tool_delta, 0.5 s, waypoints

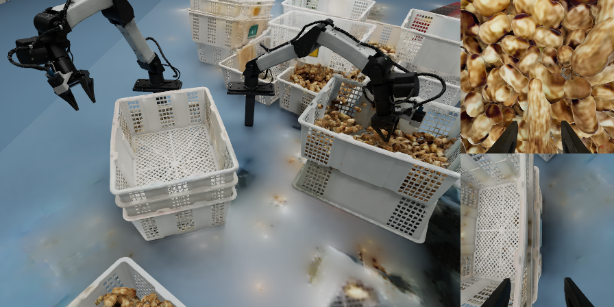R -458 534 809, 40 81 -43, -91 32 -25, 55. L 549 670 817, 33 90 -28, -64 0 -77, 46. Camera 911, 0 68 73, 100 0 0

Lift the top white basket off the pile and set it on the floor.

R500500500500500500499 L510500407500505500502
